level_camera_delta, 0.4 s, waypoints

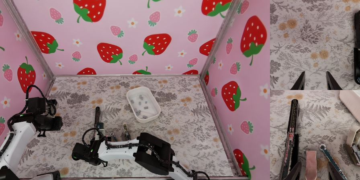R -164 810 343, 1 65 76, 100 -4 1, 47. L -406 743 387, -1 91 41, 100 0 2, 39. Camera 885, 0 77 64, 100 0 0

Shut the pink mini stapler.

R492488486479500501501 L500500500500500500501
